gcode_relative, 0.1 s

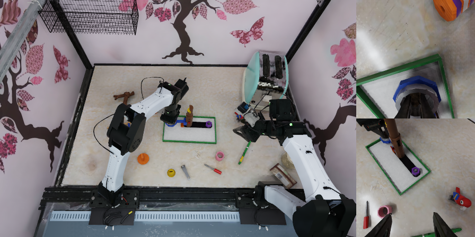R 258 -213 178, 43 51 -75, 76 -65 0, 56. L 356 75 46, 3 3 -100, 93 -37 2, 12. Camera -120 42 918, 49 0 -87, 0 -100 0

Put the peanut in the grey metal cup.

T1 G91 G1 X0.0 Y0.0 Z0.0 A0.0 B0.0 C0.0 S56.9
T2 G91 G1 X0.0 Y0.0 Z0.0 A0.0 B0.0 C0.0 S10.1
